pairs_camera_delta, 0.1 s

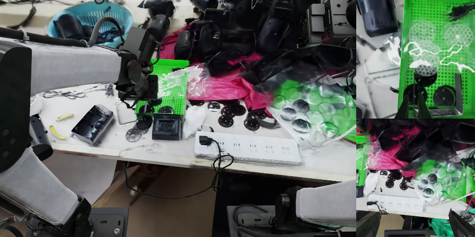R 285 -144 431, 1 15 99, 100 0 -1, 92. L -101 -73 665, 3 10 99, 100 2 -4, 11. Camera 565, 0 -59 -81

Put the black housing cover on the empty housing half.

R: position x=+0 y=+0 z=+0 rotation rx=+0.0 ry=+0.0 rz=-0.1 | L: position x=-17 y=-40 z=-8 rotation rx=+6.3 ry=+0.3 rz=-4.5 grip=+16
